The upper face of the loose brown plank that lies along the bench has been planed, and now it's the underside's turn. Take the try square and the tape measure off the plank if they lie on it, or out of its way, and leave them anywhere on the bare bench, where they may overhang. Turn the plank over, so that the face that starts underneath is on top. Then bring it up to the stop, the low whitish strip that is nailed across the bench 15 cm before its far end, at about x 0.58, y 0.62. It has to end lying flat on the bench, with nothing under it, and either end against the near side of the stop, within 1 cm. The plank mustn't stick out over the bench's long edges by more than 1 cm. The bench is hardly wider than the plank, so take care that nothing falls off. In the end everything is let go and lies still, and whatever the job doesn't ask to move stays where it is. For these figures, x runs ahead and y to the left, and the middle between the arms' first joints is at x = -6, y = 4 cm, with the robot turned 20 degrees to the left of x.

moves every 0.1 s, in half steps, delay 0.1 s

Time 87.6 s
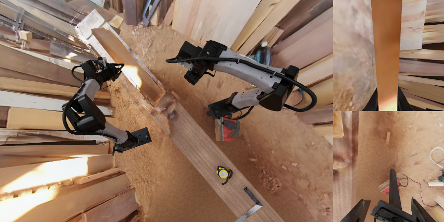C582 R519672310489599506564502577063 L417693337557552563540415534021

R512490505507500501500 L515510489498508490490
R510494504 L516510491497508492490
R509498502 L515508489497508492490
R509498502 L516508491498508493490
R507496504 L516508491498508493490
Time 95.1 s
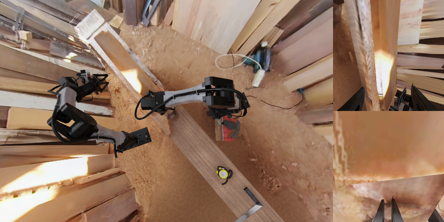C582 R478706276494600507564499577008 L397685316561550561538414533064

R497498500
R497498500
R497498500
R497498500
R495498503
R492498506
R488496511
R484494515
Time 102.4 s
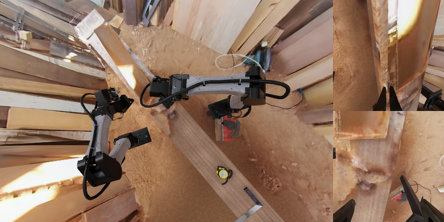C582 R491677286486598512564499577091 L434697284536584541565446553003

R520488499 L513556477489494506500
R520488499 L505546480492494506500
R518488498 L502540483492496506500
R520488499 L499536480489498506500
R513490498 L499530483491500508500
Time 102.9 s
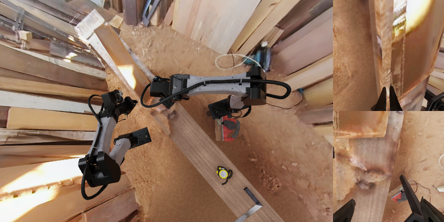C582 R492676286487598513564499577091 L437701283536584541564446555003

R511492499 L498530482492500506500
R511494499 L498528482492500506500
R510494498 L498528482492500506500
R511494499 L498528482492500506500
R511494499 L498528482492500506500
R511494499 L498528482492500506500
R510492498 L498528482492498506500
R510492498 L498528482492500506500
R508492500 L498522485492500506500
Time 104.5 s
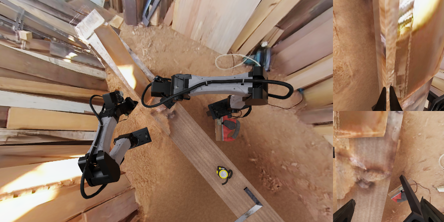C582 R493676286486598513564499577091 L437703282535585540565448556003

R503496500 L498516490495500503500
L498516490496500504500
L498516490496500504500
L498516490496500504500
L498516490496500504500
L498516490496500504500
L499516489496500504500
L502516491496500504500
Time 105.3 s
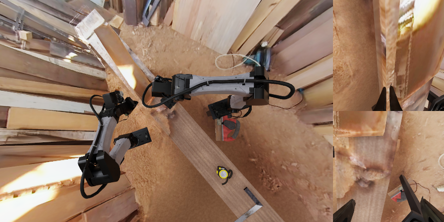C582 R493675286486598513564499577091 L437704282534585540565448556003

L505512497
L512510505
L518512510
L522510514
L521508516496496502500
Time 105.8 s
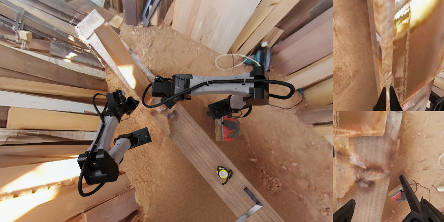C582 R493675286486598513564499577091 L439705283534586539566449555003

L518504519496494502500
L515500522497494503500
L516494527
L518488534
L516486536504498501500
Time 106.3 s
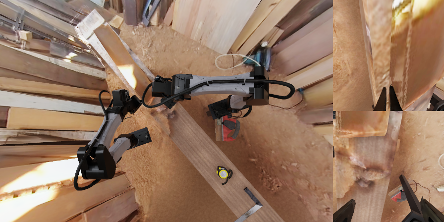C582 R493675286486598513564499577091 L444707285533587535566451557003

L515486535506498503500
L510486531506498503500
L506486527506498503500
L500486521506496503500
L498486520506498503500
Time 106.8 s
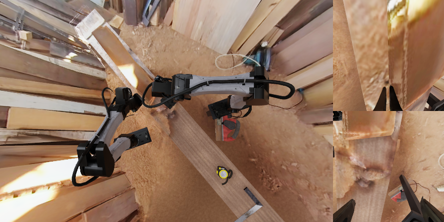C582 R493675286486598513564499577091 L447707287534587535566451558003

L489480512506498503500
L480474504506500503500
L468464493506500503500
L457454488509502502500
L453440493511504502500
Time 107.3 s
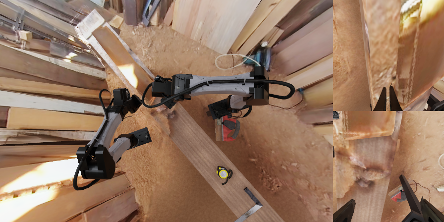C582 R493675286486598513564499577091 L443706284532588534564453561003

L452432500514508502500
L448418510514510502500
L443412516514512502500
L442408526517512502540
L442412529517514502540
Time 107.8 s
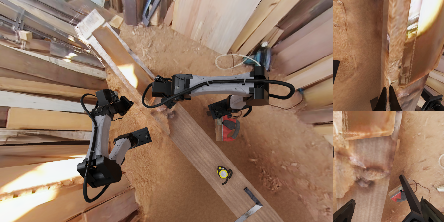C582 R493675286486598513564499577091 L431693281531589534562454563013

L446422530511514502540
L449430530511514502540
L460444526511512502538
L470458522510510501519
L487472515507508501505
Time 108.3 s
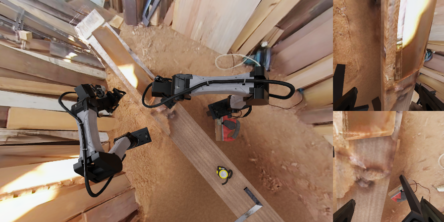C582 R493675286486598513564499577091 L421681285532587536563452560088

L492482512507508501500
L498486509506506500500
L496486507506504500500
L496486507
L496486507
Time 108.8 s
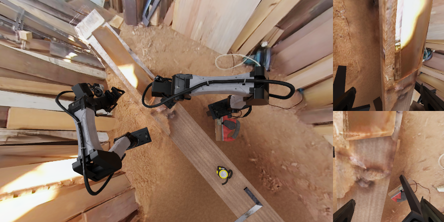C582 R493675286486598513564499577091 L420680286533587537565451559091

L497486506
L497486506
L497490506
L499490504
L499490504
L499490504
L499490504
L499490504
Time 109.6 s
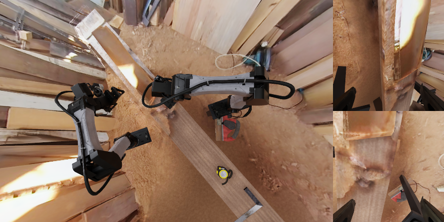C582 R493675286486598513564499577091 L420679286533587537565450558090

L499494504
L500496503
hold
hold
hold
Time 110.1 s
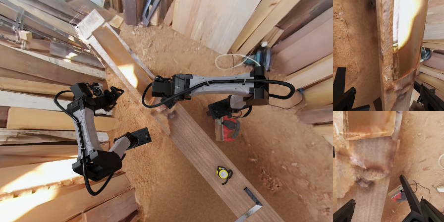C582 R493675286486598513564499577091 L420678286533586538565450557091

hold
hold
hold
hold
hold
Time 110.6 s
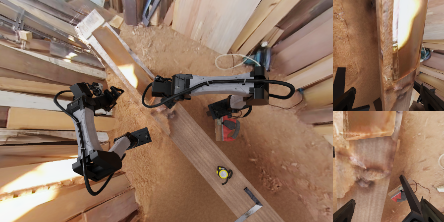C582 R493675286486598513564499577091 L420678287533586538565450557091

hold
hold
hold
hold
hold
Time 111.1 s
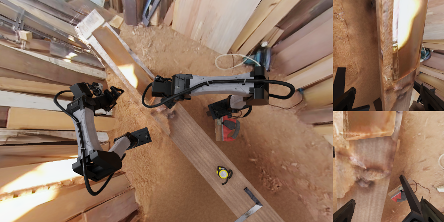C582 R493675286486598513564499577091 L420678287533586538565450557091

done
